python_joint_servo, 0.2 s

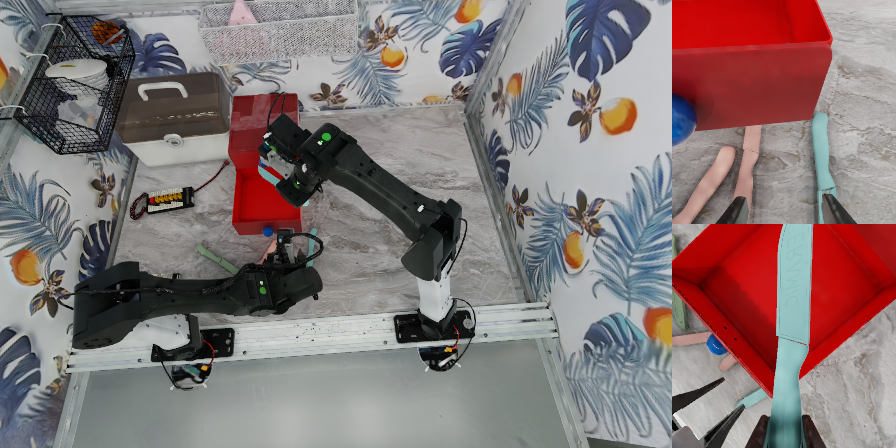R joints 49 109 118 -77 -1 1, 283 21 233, 23 30 -93, 74 -67 -3, 18. L joints -77 83 40 -17 -51 -55, 195 47 92, 83 -12 -55, -14 -99 0, 45. Camera -147 -48 909, 45 -3 -89, -7 -100 -1
right.servo_j([0.855, 1.907, 2.067, -1.342, -0.022, 0.021])
right.gripper.move(0.018)
left.servo_j([-1.336, 1.449, 0.690, -0.296, -0.893, -0.961])
left.gripper.move(0.045)

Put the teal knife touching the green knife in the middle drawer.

right.servo_j([0.886, 2.043, 2.097, -1.206, 0.009, 0.019])
right.gripper.move(0.005)
left.servo_j([-1.335, 1.686, 1.071, -0.796, -0.679, -1.061])
left.gripper.move(0.050)
